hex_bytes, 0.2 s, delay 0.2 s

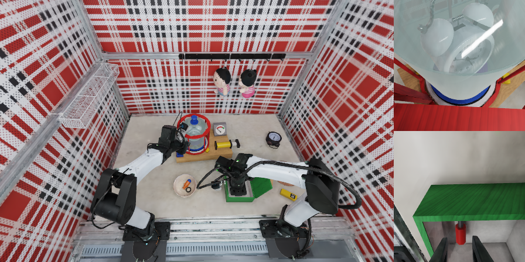R 194 775 298, 12 99 0, 1 0 100, 28. L -61 689 526, 41 62 66, 85 0 -52, 51. Camera 837, 0 75 66, 100 -1 0

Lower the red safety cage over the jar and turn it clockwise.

800800800800800800B407FD7F77FD8038047FE957
